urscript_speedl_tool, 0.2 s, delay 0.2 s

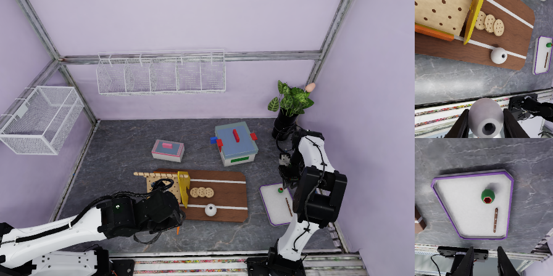R 319 785 393, -5 97 -23, 100 7 5, 27. L -102 707 243, 41 85 33, 87 -47 14, 37. Camera 881, -1 77 64, 100 1 0

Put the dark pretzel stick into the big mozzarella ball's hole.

speedl(in_tool([0.013, -0.001, 0.032, 0.02, 0.01, 0.00]), a=5) # right
rq_move(177) # right
speedl(in_tool([0.000, 0.000, 0.000, 0.00, 0.00, 0.00]), a=5) # left
rq_move(255) # left
